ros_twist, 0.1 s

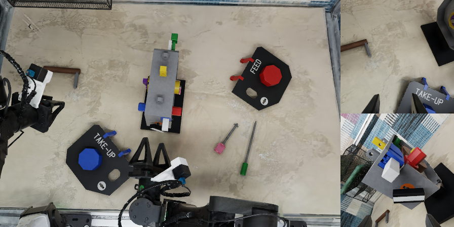R 210 32 157, 100 -4 -2, -4 -63 -78, 61. L 301 286 212, 56 -35 -75, -41 -90 12, 33. Camera 33 -11 1002, 30 0 -95, 3 -100 1

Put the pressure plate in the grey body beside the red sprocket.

right_twist: {linear: {x: 0.001, y: -0.010, z: -0.015}, angular: {x: 0.02, y: -0.04, z: -0.09}}
right_gripper: {position: 0.062}
left_twist: {linear: {x: 0.000, y: 0.000, z: 0.000}, angular: {x: 0.00, y: 0.00, z: 0.00}}
left_gripper: {position: 0.033}
